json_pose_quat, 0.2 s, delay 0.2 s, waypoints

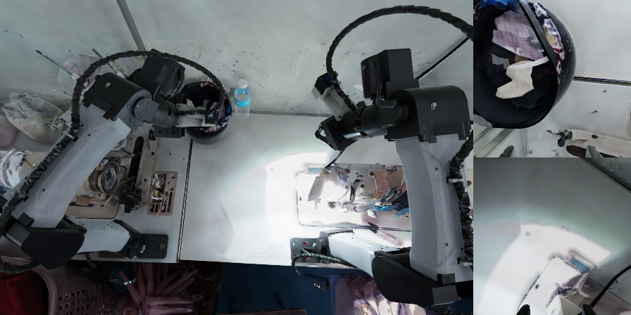R 252 -221 289, 35 23 -91, 55 -84 -1, 34. L 301 126 237, 38 -16 -91, -92 3 -39, 46. Camera -21 -18 782, 38 0 -93, 2 -100 1
{"right": {"position": [0.252, -0.221, 0.289], "rotation": [0.063, -0.937, -0.278, -0.203], "gripper": 0.034}, "left": {"position": [0.301, 0.126, 0.237], "rotation": [0.086, -0.669, 0.713, -0.192], "gripper": 0.046}}

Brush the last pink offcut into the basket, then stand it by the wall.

{"right": {"rotation": [0.061, -0.937, -0.276, -0.205]}, "left": {"position": [0.299, 0.122, 0.237], "rotation": [0.080, -0.669, 0.713, -0.193], "gripper": 0.047}}
